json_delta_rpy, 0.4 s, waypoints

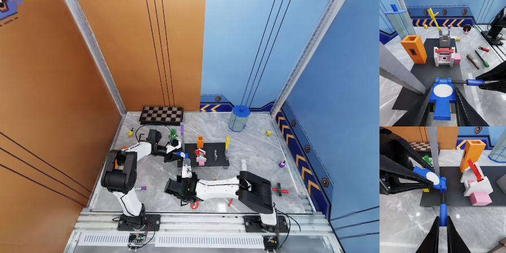R 232 76 85, 85 3 -52, 4 -100 1, 13. L 321 114 105, 5 -90 -43, -100 -6 1, 40. Camera -131 52 897, 64 1 -77, 1 -100 -1

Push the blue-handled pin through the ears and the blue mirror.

{"right": {"position": {"x": 13.5, "y": 1.4, "z": 0.9}, "rotation": {"roll": 0.3, "pitch": 0.7, "yaw": 0.0}, "grip": 0.00}, "left": {"position": {"x": 0.8, "y": -0.1, "z": 1.1}, "rotation": {"roll": -0.2, "pitch": -0.1, "yaw": -0.4}, "grip": 0.00}}
